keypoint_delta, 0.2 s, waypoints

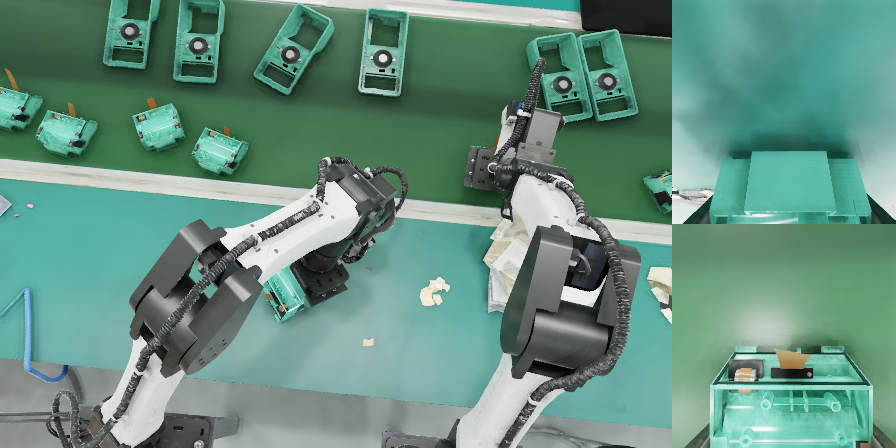R 292 845 403, 8 86 50, 99 0 -15, 72. L -49 833 194, -34 92 -21, 52 0 -85, 72. Camera 865, 1 94 33, 100 -1 0

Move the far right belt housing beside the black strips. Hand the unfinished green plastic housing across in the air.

R491468493505503493491505495 L490470501497500504503500492
